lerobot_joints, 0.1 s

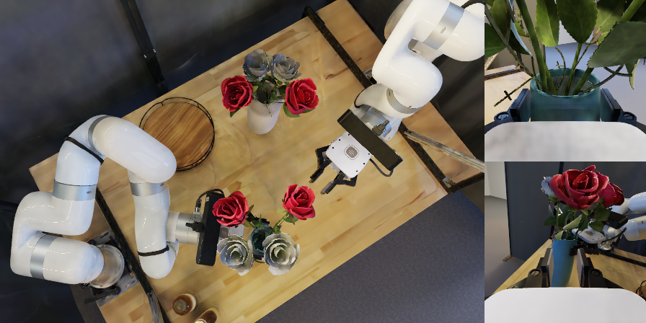R joints 214 -25 -189 24 13 -87 -9, -168 -59 259, -23 97 -6, 95 24 19, 32. L joints 47 67 -49 20 41 -76 54, -204 123 183, -65 -76 -3, -76 65 0, 78. Camera -252 230 1258, 23 -15 -96, -55 -84 0
{"right_j1.pos": 214.4, "right_j2.pos": -24.9, "right_j3.pos": -189.0, "right_j4.pos": 24.4, "right_j5.pos": 13.2, "right_j6.pos": -87.2, "right_j7.pos": -9.3, "right_grip.pos": 36, "left_j1.pos": 47.1, "left_j2.pos": 66.9, "left_j3.pos": -49.1, "left_j4.pos": 19.8, "left_j5.pos": 40.9, "left_j6.pos": -76.5, "left_j7.pos": 53.7, "left_grip.pos": 88}

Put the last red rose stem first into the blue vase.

{"right_j1.pos": 214.5, "right_j2.pos": -24.9, "right_j3.pos": -189.0, "right_j4.pos": 24.4, "right_j5.pos": 13.2, "right_j6.pos": -87.2, "right_j7.pos": -9.3, "right_grip.pos": 37, "left_j1.pos": 47.1, "left_j2.pos": 66.9, "left_j3.pos": -49.1, "left_j4.pos": 19.8, "left_j5.pos": 40.9, "left_j6.pos": -76.5, "left_j7.pos": 53.7, "left_grip.pos": 77}
